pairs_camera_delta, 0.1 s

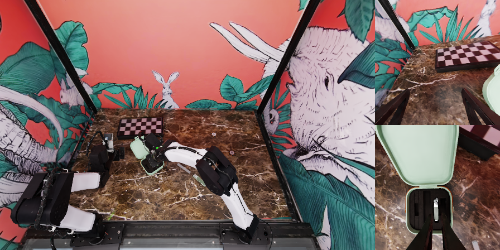R -170 176 908, -33 30 89, 78 -44 44, 15. L -391 104 892, -16 -46 87, 97 7 22, 91. Camera 869, 2 -64 -77

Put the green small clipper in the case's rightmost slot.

R: position x=+63 y=-14 z=-29 rotation rx=+0.8 ry=+1.2 rz=+1.5 grip=+6 | L: position x=+0 y=+0 z=+0
